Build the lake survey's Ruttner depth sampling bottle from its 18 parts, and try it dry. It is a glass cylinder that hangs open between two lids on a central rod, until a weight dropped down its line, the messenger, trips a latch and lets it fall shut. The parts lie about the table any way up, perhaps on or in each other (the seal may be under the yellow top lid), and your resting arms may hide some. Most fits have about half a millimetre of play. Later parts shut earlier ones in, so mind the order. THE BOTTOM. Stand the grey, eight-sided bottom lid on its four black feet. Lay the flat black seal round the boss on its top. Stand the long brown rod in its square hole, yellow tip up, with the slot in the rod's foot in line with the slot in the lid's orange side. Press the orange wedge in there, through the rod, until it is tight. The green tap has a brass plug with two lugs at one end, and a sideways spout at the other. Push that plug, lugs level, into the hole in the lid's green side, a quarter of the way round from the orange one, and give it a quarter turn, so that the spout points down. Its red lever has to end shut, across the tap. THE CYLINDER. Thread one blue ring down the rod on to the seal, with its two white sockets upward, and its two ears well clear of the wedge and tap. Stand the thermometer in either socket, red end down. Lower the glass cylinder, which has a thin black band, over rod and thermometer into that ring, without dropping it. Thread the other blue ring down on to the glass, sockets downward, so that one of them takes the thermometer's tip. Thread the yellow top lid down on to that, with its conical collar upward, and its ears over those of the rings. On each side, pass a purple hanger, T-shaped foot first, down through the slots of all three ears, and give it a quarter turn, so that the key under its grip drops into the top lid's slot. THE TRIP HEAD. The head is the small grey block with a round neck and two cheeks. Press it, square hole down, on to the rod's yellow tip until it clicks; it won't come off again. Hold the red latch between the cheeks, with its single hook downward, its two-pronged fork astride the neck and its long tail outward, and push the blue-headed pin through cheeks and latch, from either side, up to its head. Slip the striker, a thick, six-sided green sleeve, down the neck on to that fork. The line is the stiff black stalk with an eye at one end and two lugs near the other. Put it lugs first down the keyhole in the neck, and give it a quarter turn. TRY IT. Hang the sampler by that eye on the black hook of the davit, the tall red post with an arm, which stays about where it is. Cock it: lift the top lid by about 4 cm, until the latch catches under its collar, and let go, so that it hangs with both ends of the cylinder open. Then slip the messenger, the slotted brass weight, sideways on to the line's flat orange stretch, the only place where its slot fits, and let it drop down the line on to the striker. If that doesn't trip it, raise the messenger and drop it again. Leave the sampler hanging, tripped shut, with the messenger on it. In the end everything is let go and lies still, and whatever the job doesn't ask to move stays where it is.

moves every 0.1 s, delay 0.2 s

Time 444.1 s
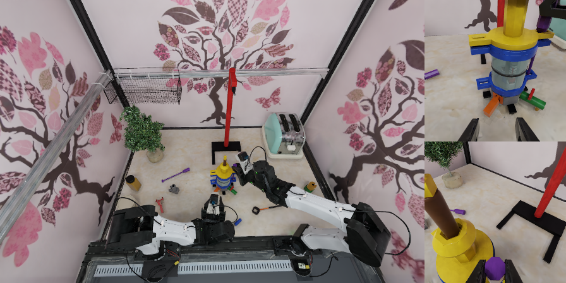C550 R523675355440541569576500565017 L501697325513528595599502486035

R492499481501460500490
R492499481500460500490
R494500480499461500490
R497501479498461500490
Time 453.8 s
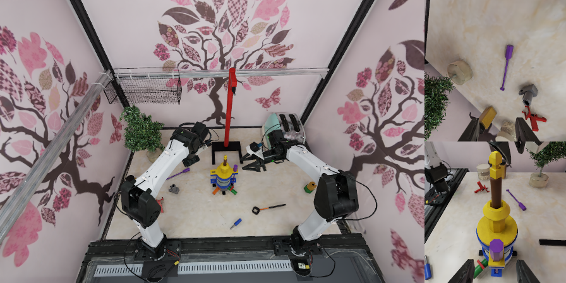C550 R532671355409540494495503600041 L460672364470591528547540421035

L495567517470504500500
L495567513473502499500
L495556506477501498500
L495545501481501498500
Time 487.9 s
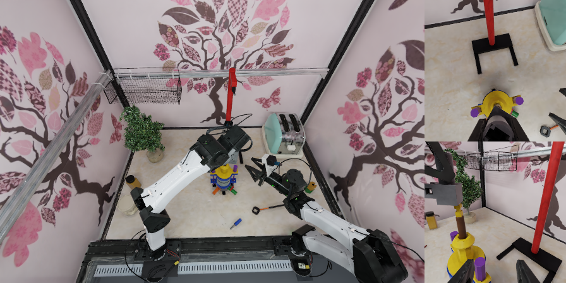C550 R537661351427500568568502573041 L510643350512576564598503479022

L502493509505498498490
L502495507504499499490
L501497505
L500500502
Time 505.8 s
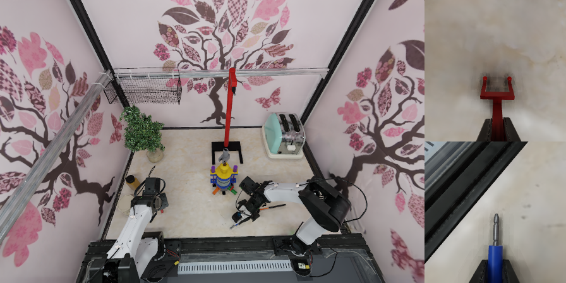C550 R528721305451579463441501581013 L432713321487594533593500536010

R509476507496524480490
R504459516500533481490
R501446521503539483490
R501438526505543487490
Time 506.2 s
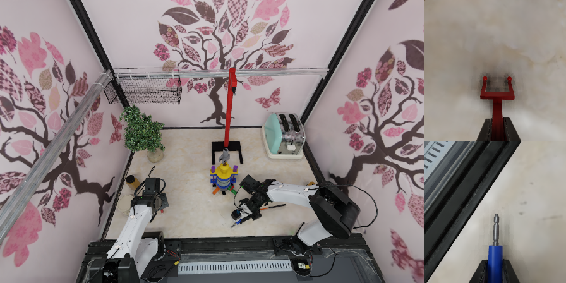C550 R530714306455583468451507587013 L432713321487594533593500536010

R503438528505545489490
R506442531503547492490
R506444533502548495490
R504442537502548499490
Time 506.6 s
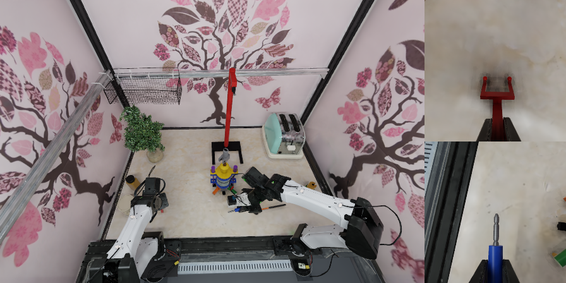C550 R528691313454589495493502600013 L432713321487594533593500536010

R500439540503547503490
R497438541504543507490
R494439540504538509490
R494452536503531508490
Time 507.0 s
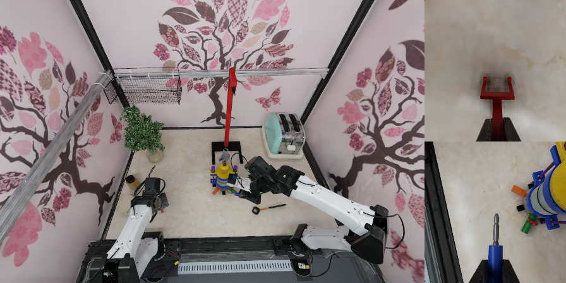C550 R527671323454587519536499593013 L432713321487594533593500536010

R494463533502525506490
R496474526502519504490
R498477522503515504490
R497481519504511504490
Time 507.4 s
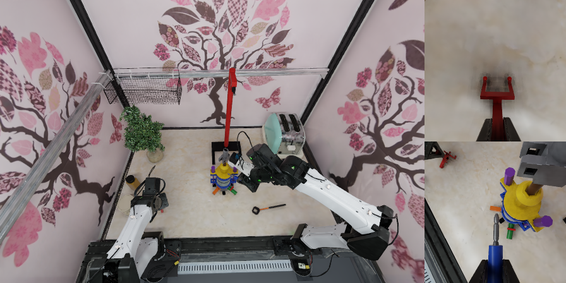C550 R524659330453583531556501583013 L432713321487594533593500536010

R495484519504508503490
R492489519504506502490
R491492519503504501490
R493493516503504501490 L501495496498500500491
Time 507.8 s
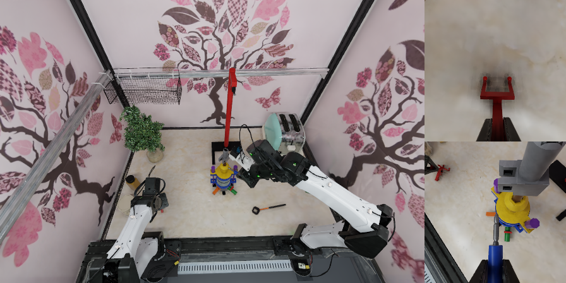C550 R524655332454582535563502578013 L432713321487594533593500536010

R495492514504503502490 L501490492496500500491
R496492512504503502490 L507477503503505500491
R497492512504503502490 L512468514510509499491
R497492512504502502490 L525460523519516499491
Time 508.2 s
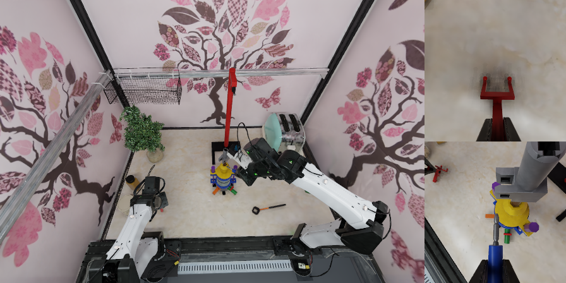C550 R522655334455582535564503577013 L432710322487593533593500536010

R497492512505502502490 L536456527524522498491
R496492510504502502490 L544453525527526497491
R496494509504501501490 L546450524530526497491
R496495507503501501490 L548445523532526498491
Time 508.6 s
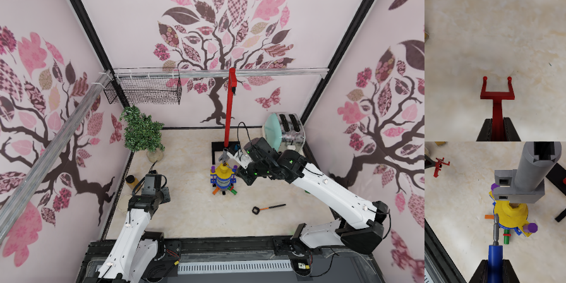C550 R522654334455582536565502576013 L439699329495585552598494520010

R498498504 L550442523534526499491
R499499502 L551441519534526499491
L552439515535525499491
L555433508537524497491
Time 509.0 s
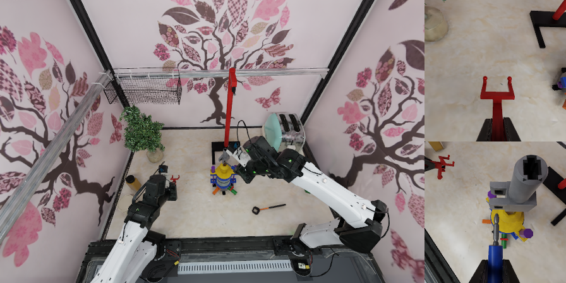C550 R521653336455580539566500575013 L453684335514565575599491489010

L556430503538523494491
L557430498538522490491
L557432495537521486491
L554450495530518487491
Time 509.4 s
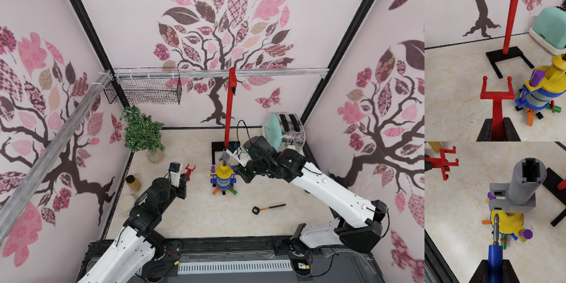C550 R521653336454580539566500575013 L471666336539536585591497459010

L551465498524515488491
L542482502517510491491
L534490504512507493491
L524492503510505494491
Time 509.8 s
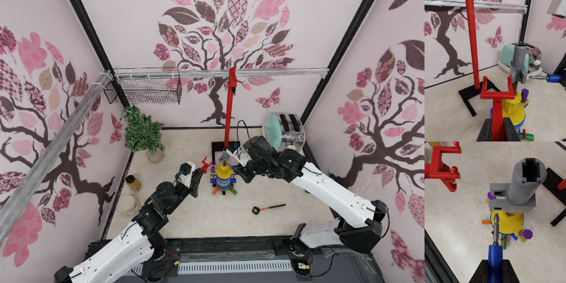C550 R521653336454580539566500575013 L488654336559511580580501441010

L518492502508504494491
L513494502506503496491
L511497502505502497491
L510499503503502498491
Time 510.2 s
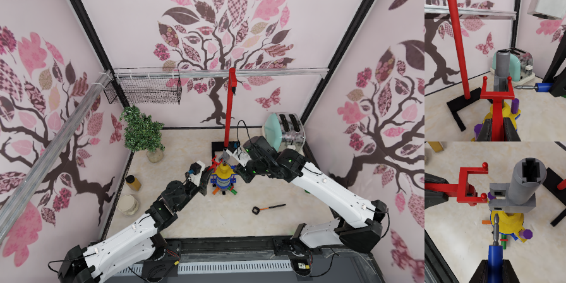C550 R521653336454580539566500575013 L497655338563505577577502437010

L509499503503502498491
L506498501502502499491
L504498499
L502498498
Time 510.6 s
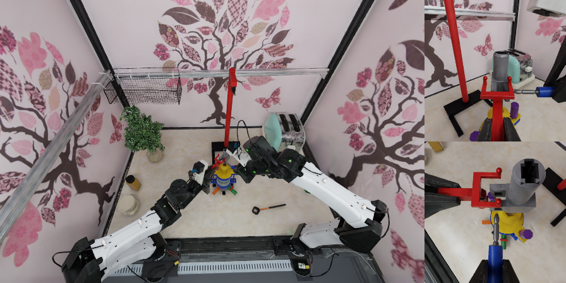C550 R521653336454580539566500575013 L500655340564504577577502436010

L502498498
L502498498
L502498498
L502498498
L502498498
L502499498
L501499499
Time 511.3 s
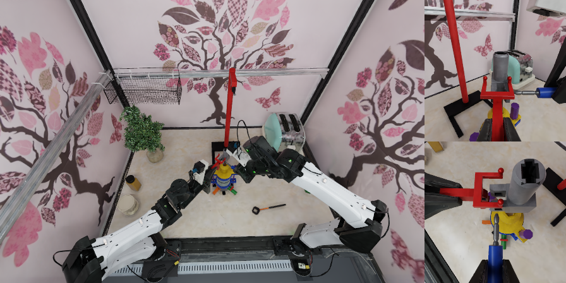C550 R521653336454580539566500575013 L500655340564504577577503436010

hold
hold
hold
hold
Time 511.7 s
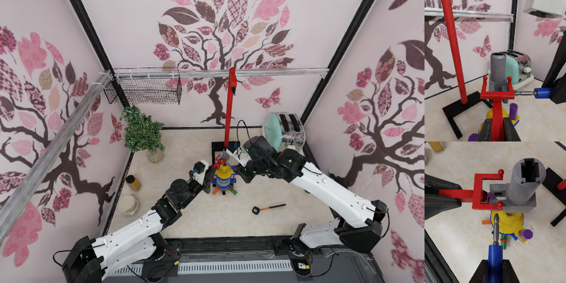C550 R521653336454580539566500575013 L500655340565503576576503435010

hold
hold
L500502500
L500502500
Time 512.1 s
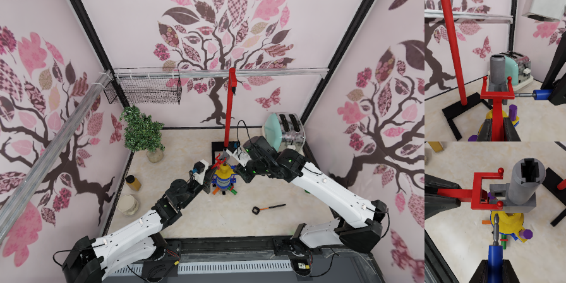C550 R521653336454580539566500575013 L500654340565502576576503435010

R501502501501499501490 L501504500501498498491
R502503502502498501490 L502506500503497495491
R502503503502498501490 L502506500502498496491
R501500502502498502490 L499500502502497496491
R499496500503498503490 L498500502500498498491
R499496500502499503490 L498500501
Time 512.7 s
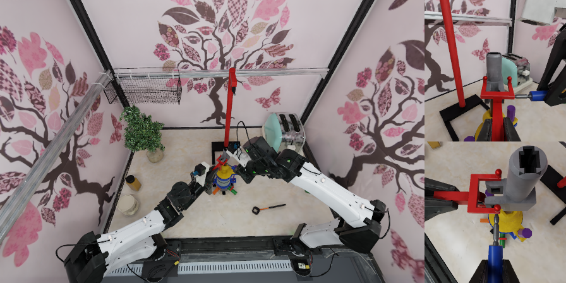C550 R522655337456581539565500576013 L502656340565499576576503435010

R500496499502499502490 L498501501
R499496499502499502490 L498502501
R500496499 L498502500
R500498500
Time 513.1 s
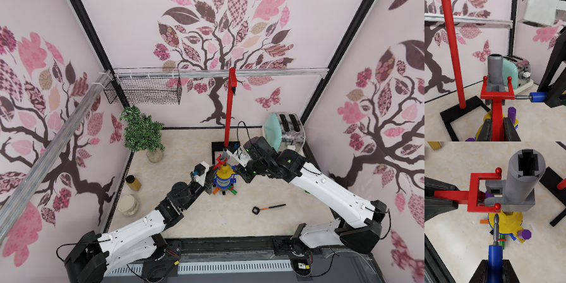C550 R522654337454580540565499576013 L501656340564498577577502436010

R499499500
hold
hold
hold
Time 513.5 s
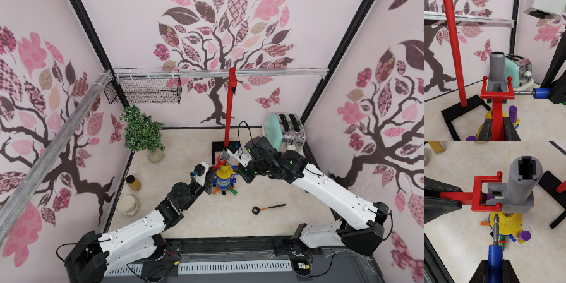C550 R522653337453578540564499576013 L501656340563498577577502437010

L500497500
L501496501
L502496502
L503496503
L503496503
L504496503
L503495504
L502494504
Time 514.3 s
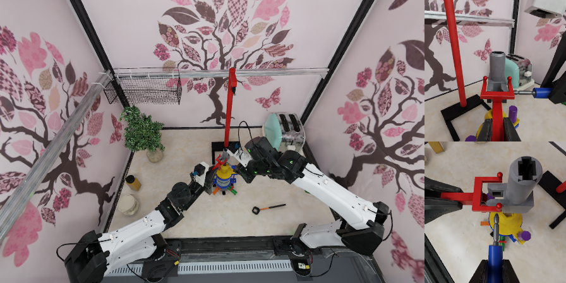C550 R522653337453578540564499576013 L501657340563498577577502437010

L503492504
L504491504
L504491504
L503490504
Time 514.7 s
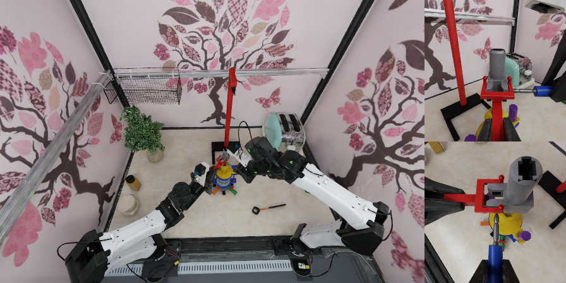C550 R522653337453578540564499576013 L501658341563500577577502437010

L502489503
L502489503
L502490502
L501493501
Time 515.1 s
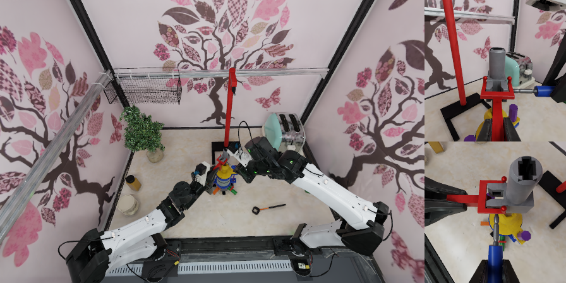C550 R522653337453578540564499576013 L502657341563500577577502437010

L501498501
hold
hold
hold
